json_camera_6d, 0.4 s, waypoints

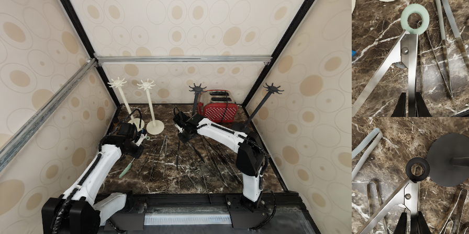R 60 134 771, -8 42 90, 81 -50 31, 13. L -215 197 699, 9 39 91, 90 37 -25, 11. Camera 795, 1 -64 -77
{"right": {"position": [0.060, 0.134, 0.771], "rotation": [-0.587, -0.752, 0.301, 0.806, -0.505, 0.310], "gripper": 0.013}, "left": {"position": [-0.215, 0.197, 0.699], "rotation": [0.432, -0.843, 0.320, 0.897, 0.365, -0.248], "gripper": 0.011}}

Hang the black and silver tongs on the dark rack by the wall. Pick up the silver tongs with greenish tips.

{"right": {"position": [0.113, 0.093, 0.730], "rotation": [-0.523, -0.836, 0.166, 0.849, -0.492, 0.193], "gripper": 0.000}, "left": {"position": [-0.179, 0.169, 0.667], "rotation": [0.435, -0.889, 0.142, 0.859, 0.362, -0.362], "gripper": 0.000}}
